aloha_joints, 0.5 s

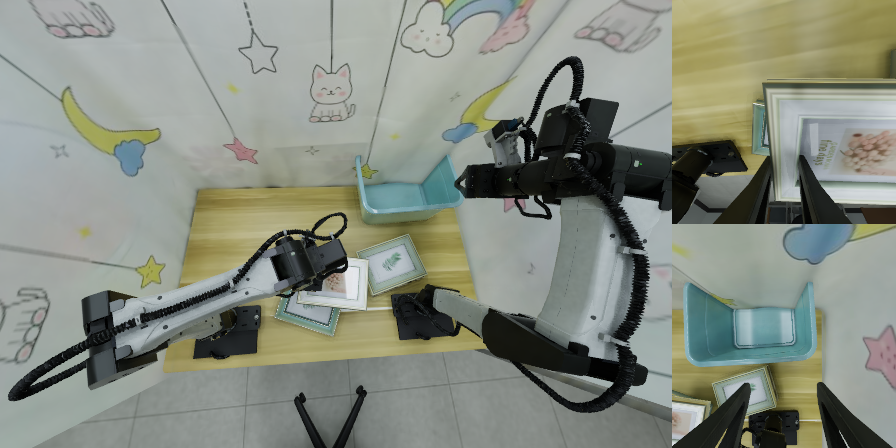R joints -14 77 98 -84 -6 -11, 272 -359 309, 46 -1 -89, -3 -100 0, 67. L joints -69 91 74 -74 1 -59, 96 58 128, -2 2 -100, -16 -99 -2, 27. Camera 46 -1 722, 33 -6 -94, -7 -100 4
[-1.201, 1.584, 1.287, -1.299, 0.009, -1.038, 0.29, -0.238, 1.345, 1.717, -1.474, -0.100, -0.185, 0.71]

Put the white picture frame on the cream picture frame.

[-1.181, 1.817, 1.601, -1.375, 0.000, -1.177, 0.00, -0.238, 1.345, 1.717, -1.474, -0.100, -0.185, 0.72]
